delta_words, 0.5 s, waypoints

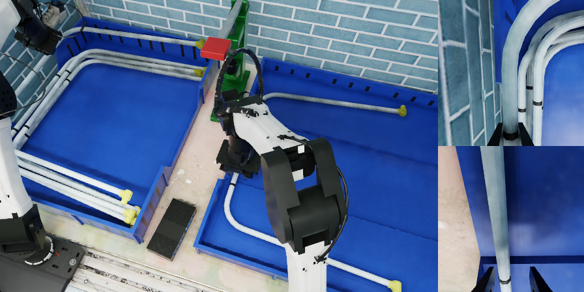R 40 758 383, -1 100 -4, 95 -1 -32, 34. L -497 662 739, -15 91 40, 92 28 -29, 13. Camera 800, -1 85 52, 100 1 0

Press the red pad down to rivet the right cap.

R left 4 up 4 away 5 tipaway 2 ccw 1 open 1 L left 2 up 2 near 2 tipaway 0 close 13
